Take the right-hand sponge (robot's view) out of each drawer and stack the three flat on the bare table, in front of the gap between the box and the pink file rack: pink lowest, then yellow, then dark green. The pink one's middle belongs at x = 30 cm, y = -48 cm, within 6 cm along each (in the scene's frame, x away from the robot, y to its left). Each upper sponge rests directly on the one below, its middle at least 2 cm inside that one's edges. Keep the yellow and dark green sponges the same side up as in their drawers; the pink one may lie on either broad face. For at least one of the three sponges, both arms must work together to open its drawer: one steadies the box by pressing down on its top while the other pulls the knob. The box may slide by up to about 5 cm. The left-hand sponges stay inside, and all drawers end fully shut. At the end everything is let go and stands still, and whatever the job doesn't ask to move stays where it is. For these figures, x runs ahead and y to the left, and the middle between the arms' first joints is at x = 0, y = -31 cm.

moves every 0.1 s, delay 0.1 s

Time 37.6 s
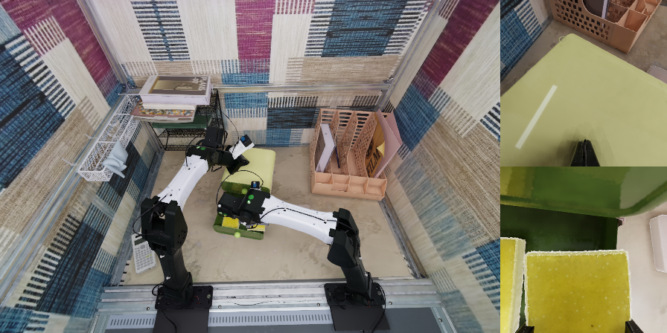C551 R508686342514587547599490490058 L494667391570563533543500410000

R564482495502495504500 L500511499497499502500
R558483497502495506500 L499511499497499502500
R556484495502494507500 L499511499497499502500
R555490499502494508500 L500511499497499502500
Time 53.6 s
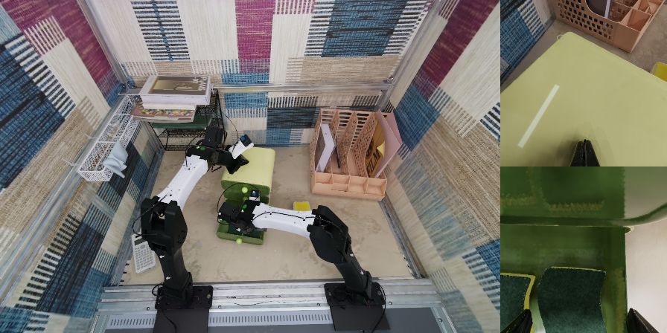C551 R504711348518586548598491481076 L494667392570563535544501410000

R492515496495498503500 L500511497496500501500
R493513496496498502500 L500511497496500501500
R492513495496498502500 L501511497496500501500
R493513495496499502500 L501511497496500501500
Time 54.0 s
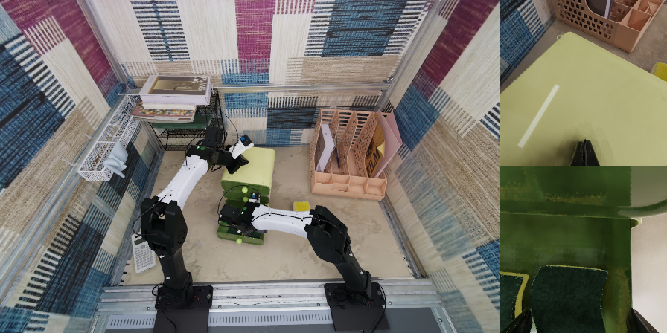C551 R503712348516586548598492482076 L494667392570563535544501410000

R496512495496499501500 L501511497496500501500
R500509496496499499500 L500511497496500501500
R501505497 L500511497496500501500
R501502499 L500511497496500501500
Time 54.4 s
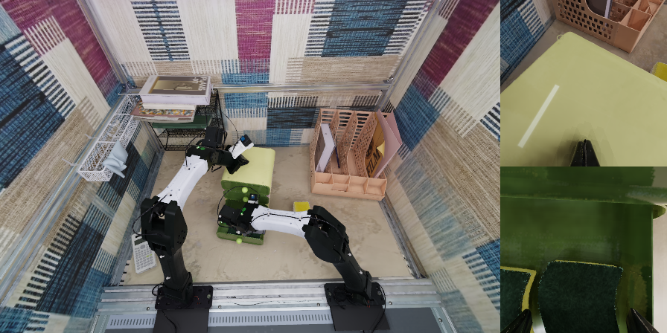C551 R501715347514588545598493483076 L494667392570563535544501410000

L501511497496500501500
R501498500 L501511497496500501500
R501498500 L501511497496500501500
R501498500 L500511497496500501500
R501498501 L500511497496500501500
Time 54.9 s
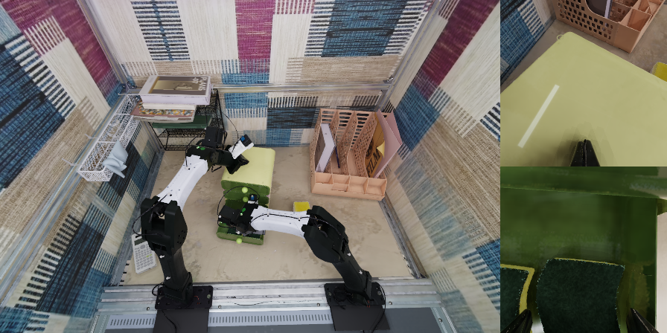C551 R501716347515588544598492483076 L494667392570563535544501410000

R501498501 L501511497496500501500
R500498501 L501511497496500501500
R499498501 L501511497496500501500
R499498501 L500511498496500501500
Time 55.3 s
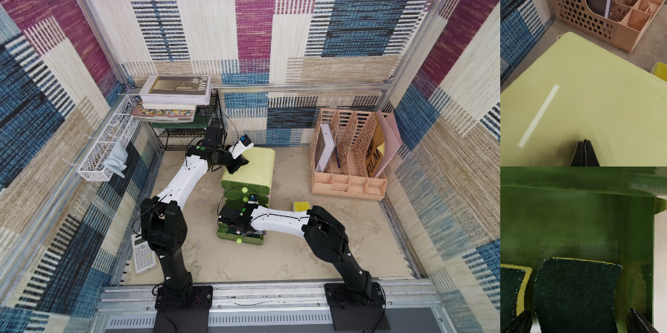C551 R502716347515588544598491483076 L494667392570563535544501410000

R498505502 L500511498496500501500
R497512502501501501500 L500511497496500501500
R496516502 L501511497496500501500
R495518502 L501511497496500501500
R495517502 L501511497496500501500
R495517502 L500511497496500501500
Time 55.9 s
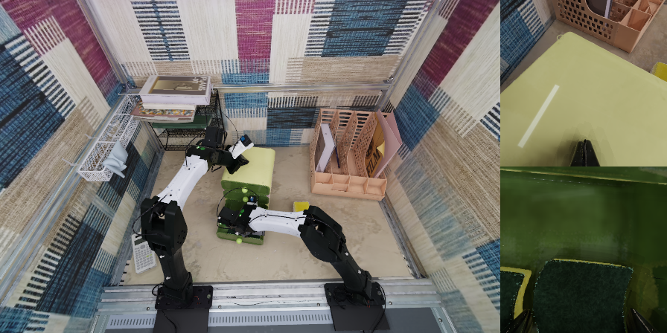C551 R501720347515589544598491483076 L494667392570563535544501410000

R497513502 L500511497496500501500
R498509502 L500511497496500501500
R499507501502501501481 L501511497496500501500
R499506501501501501481 L501511497496500501500
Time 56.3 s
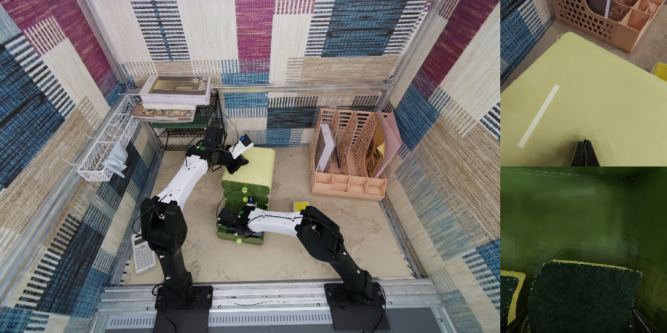C551 R500722347516589544598491484068 L494667392570563535544501410000

R500505501501501501490 L501511497496500501500
R501505501501501501495 L500511497496500501500
R502505500501501500495 L500511497496500501500
R502504500501501500495 L501511497496500501500
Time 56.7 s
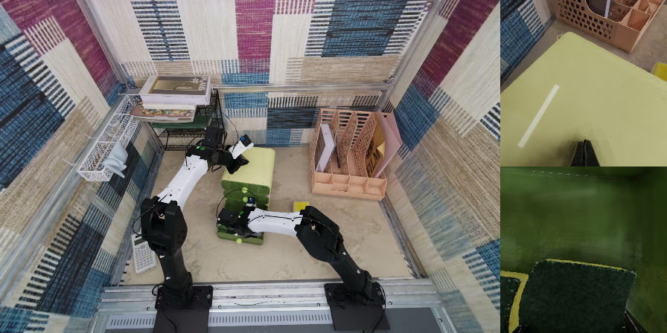C551 R500722348515588545598492483063 L494667392570563535544501410000

R502490498500501500505 L501511497496500501500
R502475497 L501511497496500501500
R501456497 L500511498496500501500
R500437497 L500511497496500501500
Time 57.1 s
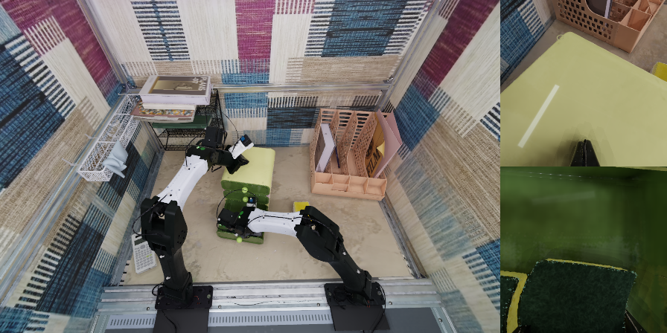C551 R501721348517588545598490482063 L494667392570563535544501410000

R498422498 L500511497496500501500
R501415496 L501511497496500501500
R525426491499498502500 L501511497496500501500
R544436489501495502500 L501511497496500501500
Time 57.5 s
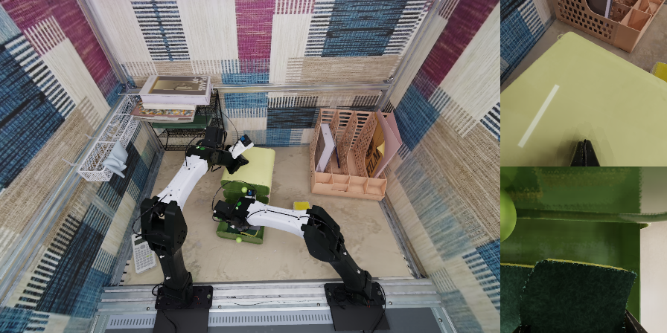C551 R499707348517588544598491481063 L494667392570563535544501410000

R566455484500493501500 L500511498496500501500
R571470485500491501500 L500511498496500501500
R569481490500491502500 L500511498496500501500
R563485492501490504500 L501511497496500501500
